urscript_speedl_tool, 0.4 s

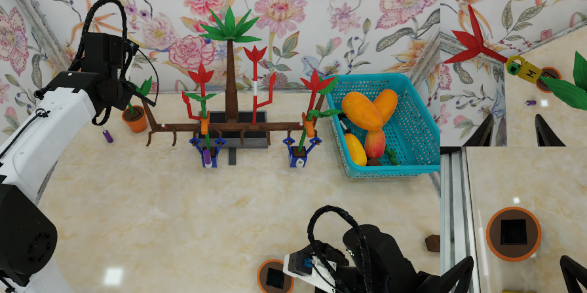R 125 622 116, -68 71 20, 27 -2 96, 92. L -301 459 534, -36 59 72, 78 62 -11, 47. Camera 710, -4 80 59, 100 5 0

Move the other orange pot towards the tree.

speedl(in_tool([-0.012, -0.006, 0.112, 0.02, -0.01, 0.00]), a=5) # right
rq_move(0) # right
speedl(in_tool([-0.001, 0.004, 0.000, -0.01, 0.01, 0.01]), a=5) # left
rq_move(124) # left
